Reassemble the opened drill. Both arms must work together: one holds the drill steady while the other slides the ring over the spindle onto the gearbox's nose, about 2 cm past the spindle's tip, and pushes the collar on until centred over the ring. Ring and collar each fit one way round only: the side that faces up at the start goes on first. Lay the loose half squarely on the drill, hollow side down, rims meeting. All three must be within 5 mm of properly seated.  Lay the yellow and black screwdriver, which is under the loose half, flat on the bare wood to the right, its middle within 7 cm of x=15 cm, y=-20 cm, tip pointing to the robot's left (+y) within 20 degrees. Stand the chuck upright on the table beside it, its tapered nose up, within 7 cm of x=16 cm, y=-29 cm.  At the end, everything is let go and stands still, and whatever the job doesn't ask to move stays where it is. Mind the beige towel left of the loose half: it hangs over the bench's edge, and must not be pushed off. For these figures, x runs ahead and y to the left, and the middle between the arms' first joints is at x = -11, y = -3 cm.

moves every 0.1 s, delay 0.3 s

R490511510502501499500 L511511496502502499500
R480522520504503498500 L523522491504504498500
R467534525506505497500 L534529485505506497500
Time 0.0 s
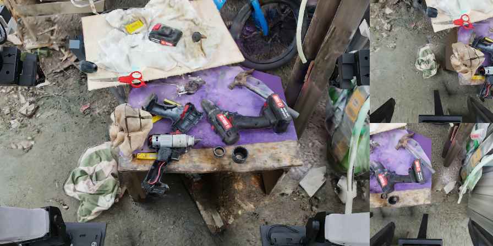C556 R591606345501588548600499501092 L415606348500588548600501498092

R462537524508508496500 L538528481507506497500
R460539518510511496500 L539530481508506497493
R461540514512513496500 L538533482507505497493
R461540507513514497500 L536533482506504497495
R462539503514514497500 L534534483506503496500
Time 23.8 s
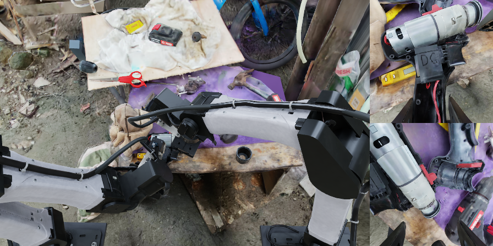C556 R507666348499587549551458575065 L482679328523573565593504463043

R547484505531536519500
R550484504531535521500
R551484502531535522500
R554485500531534523500
R555486499531534525500
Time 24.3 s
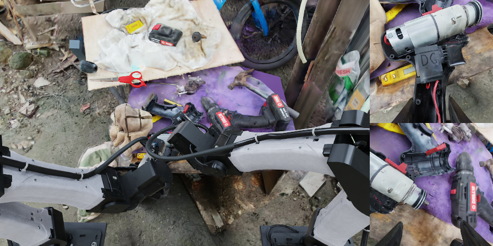C556 R516667345497567574583460539071 L482679328523573565593504464043

R557487498529533524500
R557488497528532524500
R553487497527529523500
R551490496525527519500
R549493496521525515500
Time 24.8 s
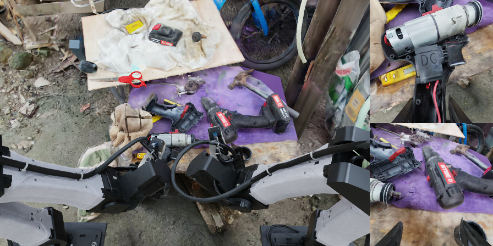C556 R528670341503543590599485504071 L482679328523573565593504464043

R546493496520523514500
R537488498517519510500
R529487500513515504500
R523485502511513501500
R521486502509511499500
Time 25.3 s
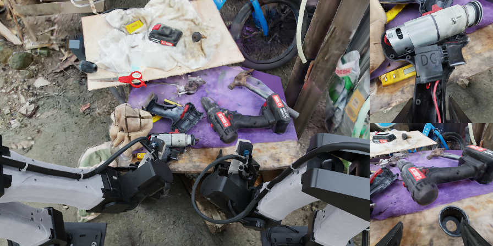C556 R539672338513529595598509484071 L482679328523573565593504464043

R520487502509510499500
R519487502508509499500
R517488502507509498500
R514489502506507498500
R508489502506505501500
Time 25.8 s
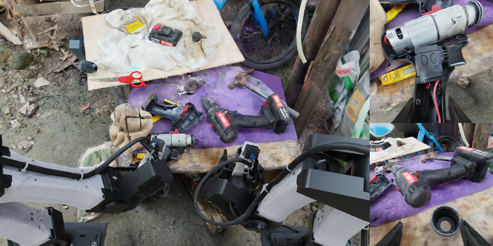C556 R541671338516525595597513480071 L482679328523573565593504464043

R505491502505504501500
R505495501502502499500
R503498501
hold
hold
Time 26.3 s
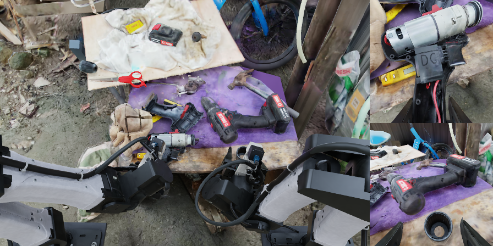C556 R544668338522520596596513475071 L482679328523573565593504464043

hold
hold
R501511504497501496500
R502521509496502493500
R502527510495503491500
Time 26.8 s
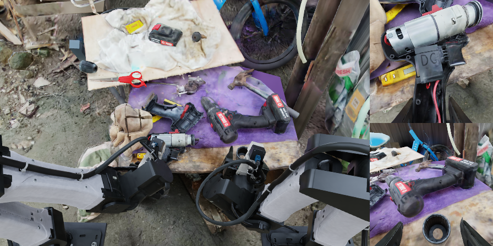C556 R544668338522519596596513475071 L482679328523573565593503464043

R500528510493502490500
R496523509494500494500
R495520508495500497500
R495515505496499497500
R494509504497499499500
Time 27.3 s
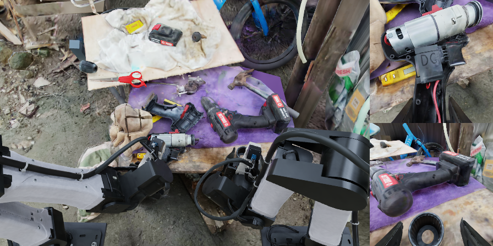C556 R548675341530521593595503469071 L482679328523573565593503464043

R493506503
R493505502
R493505502
R493505502
R495505501498498500460
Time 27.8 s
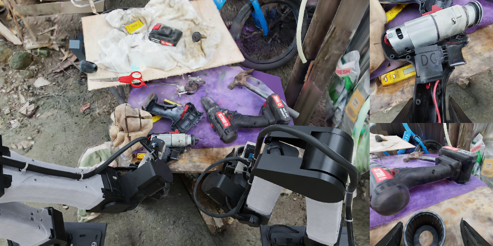C556 R548678342531522593595499468071 L482679328523573565593503464043

R497504500499499500460
R498502500499499500460
R499502500499499500460
R499502500499499500460
R499502500499499500460
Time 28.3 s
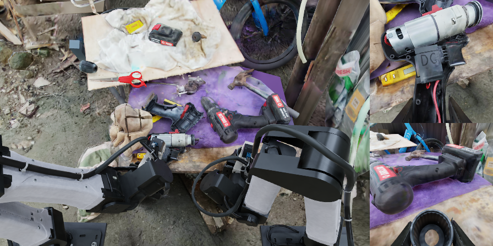C556 R546678342530523593595500469046 L482679328523573565593503464043

R499487500501499503490
R498472500502500506490
R494461501499496504490
R490455504498493503490
R483466507490488493490
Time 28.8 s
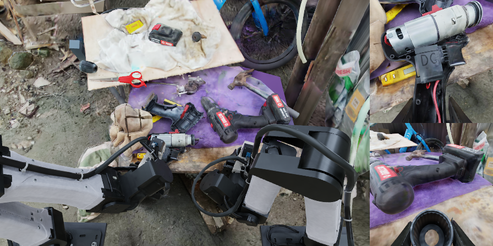C556 R546677342529525592596498471046 L482679328523573565593503464043

R479478509483483483490
R473484511480479480490
R471485511478477480490
R471487510477475480490
R471488510477474482490
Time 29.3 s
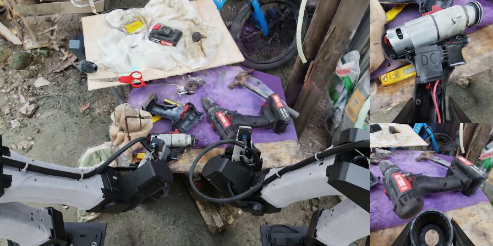C556 R542666344520539590597481487046 L482679328523573565593503464043

R471488509478472483490
R473489508477471483490
R474490507477470484490
R474493507477470484490
R476497505476469485490
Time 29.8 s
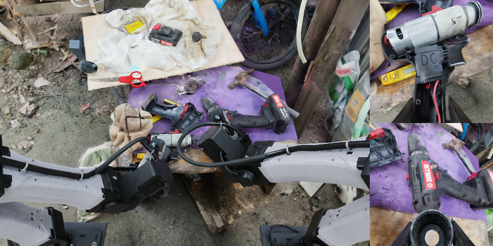C556 R534665348510566575586456527046 L482679328523573565593503464043

R477498505476469486490
R478498504476468488490
R479498504476468489490
R480499503475467490490
R481500503475467491490
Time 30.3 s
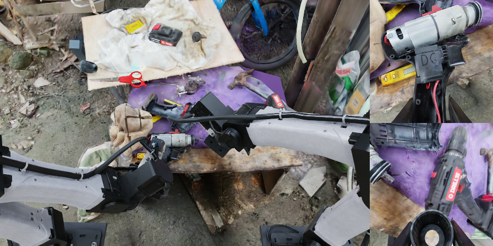C556 R528665350506588547558458570046 L482679328523573565593503464043

R481501503475466494490
R482502502475466495490
R483509502479470498490
R483516502483474500490
R487521500489483501490
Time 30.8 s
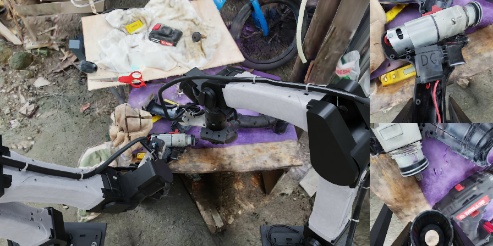C556 R524667350510599512520486597046 L482679328523573565593503464043

R488522500494490501490
R487513500498495502490
R484506501500497502490
R487500501
R489498501502499502490
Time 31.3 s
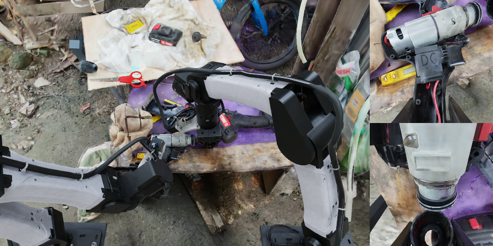C556 R520676350511599497499503600046 L482679328523573565593503464043

R491497499
R491497500
R492497499
R492497500
R494498500
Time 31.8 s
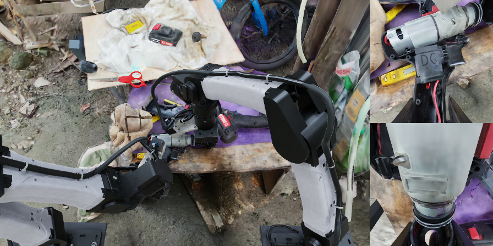C556 R519677351511599497499503600046 L482678328523573565593503464043

R496498501
R498498500
R499499500
hold
hold
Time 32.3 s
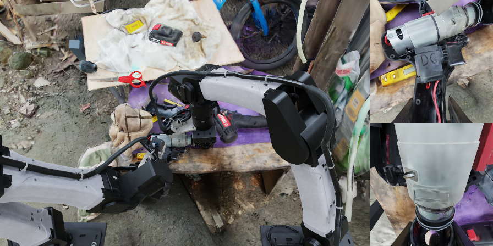C556 R517676351510599498498502600046 L482678328523573565593503464043

hold
R496501500
R492503501
R489505501
R490508500
R492508499
R494505499
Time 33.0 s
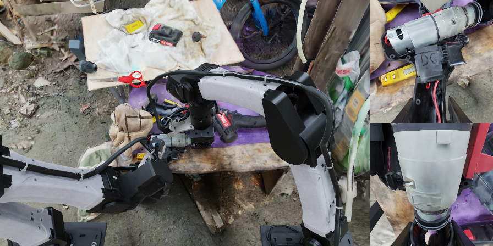C556 R515676351509600500498500600046 L482678328523573565593503464043

R495503499
R495502499
R497501499
R499499498
R501498498
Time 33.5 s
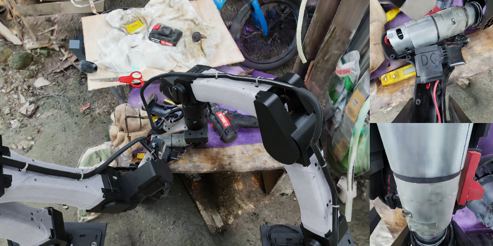C556 R511677352508600500498500600046 L482678328523573565593503464043

R500497498
R498499499
R495499500
R493500500500500497490
R492501499500500496490
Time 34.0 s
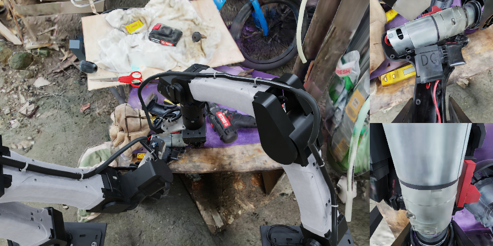C556 R510677351509600499498501600046 L482678328523573565593503464043

R492501500501500495490
R494502500501500493490
R496503501502500492490
R494503501502499493490
R495503501502499496490
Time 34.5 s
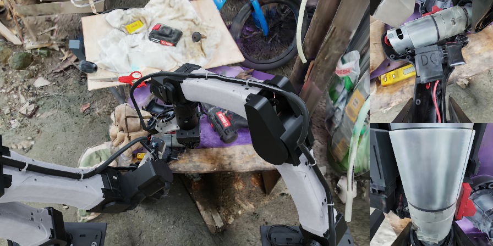C556 R507676351513599498498502600046 L482678328523573565593503464043

R496503500
R497502500
R497502500
R497502500
R497502500
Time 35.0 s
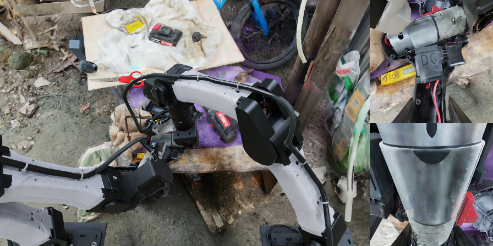C556 R506677351519598499498501600046 L482678328523573565593503464043

R497502500
R498502499
R499501498
R499501498
R499501498
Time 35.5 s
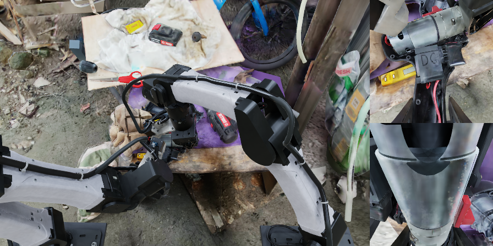C556 R506677351519598500498500600046 L482678328523573565593503464043

R499501498
R499501498
R499501498
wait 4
R500501499499500500516 L499500500500501500524
R500501499499500500516 L499500500500501500524
R500501499499500500514 L499500501500500500521
R504499503 L497500501
R504499503 L497500501
R504499503 L497500501
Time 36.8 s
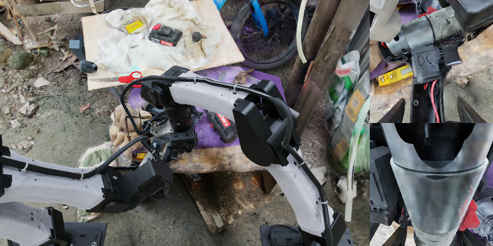C556 R505677350518598500497501600061 L483679328524573564592503461065

R504485503502501501500 L497485500503499493500
R503470503503501502500 L497470499505499487500
R502457506504498506500 L494458497507499483500
R501447509505496510500 L491457497506499483500
R502455515504488515500 L476460503495496490500
R503467519503481519500 L465460511484493496500
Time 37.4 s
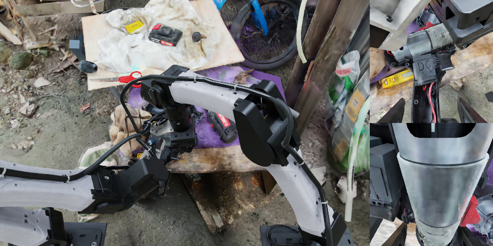C556 R505675350518598498497502600061 L484669328534566567592493461066

R509482521501476519500 L465449517478491492500
R515493515499473516500 L474437518477493485500
R514497512499471516500 L479444510479495483500
R512496511501470518500 L485451504481497482500
R511493511503469519489 L497469500488501485500
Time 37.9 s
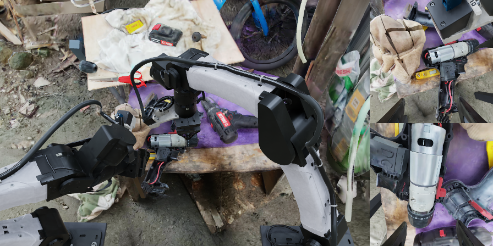C556 R503667357495600502476497597061 L466652333527578557596482479066

R511494511504469519489 L506483500494504490500
R511497510505470519479 L509494498497505495500
R510497509506470520484 L505495500499503497500
R510495508507472519480 L502494502
R509494507507474518487 L501493503
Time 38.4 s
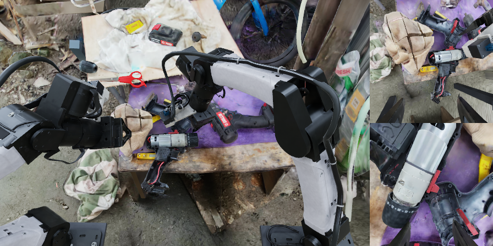C556 R506671363470595498446485583043 L462641333536583544593466488066

R508493502506482512494 L501495502
R506495499504489507500 L500497501
R506496496502495503500
R506496498
R508497498
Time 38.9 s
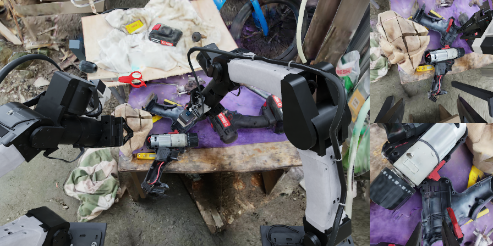C556 R507671366453588493430468564023 L462640334538582543592464486066

R508497499
R507495500
R505492502
R503492502
R501495502
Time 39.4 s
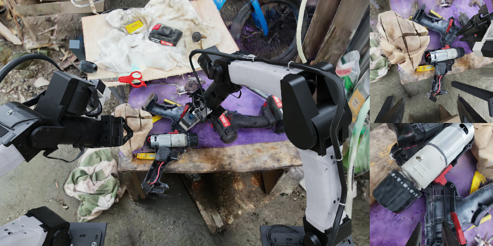C556 R508672365452587492429467562023 L462640334538582543592464486066

hold
R501502500
R501502500
R501502500
R501502500
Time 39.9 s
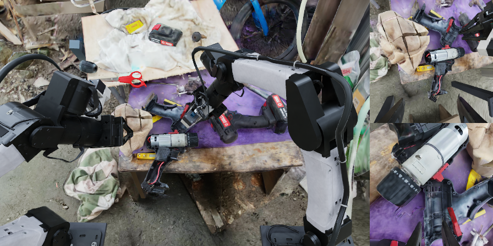C556 R509670366452587494430466562023 L462640334538582543592464486066

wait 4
R502503500498499498500
R504504499496499497500
R499511500496498497500
R491518503498497498500
R489525501497497498500
R489526499496497498500
R487521499498497499500
R485517500499497500500
R487512499499497500500
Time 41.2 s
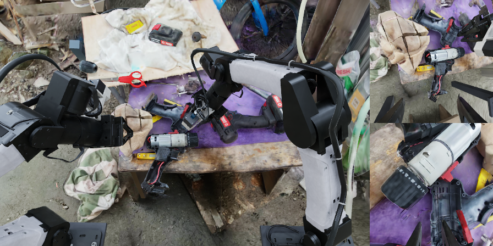C556 R510675365455588488428472564023 L462640334538582543592464486066

R489510499
R490507500
R490506500
R490506500
R491506500
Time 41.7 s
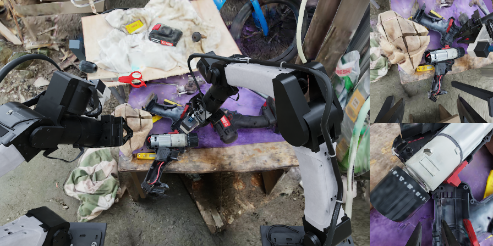C556 R508678365455589487427473563023 L462640334538582543592464486066

R493506499499498500477
R496504499499499500477
R498501500500500500493
R500501498499500500493
R500502498499500500493
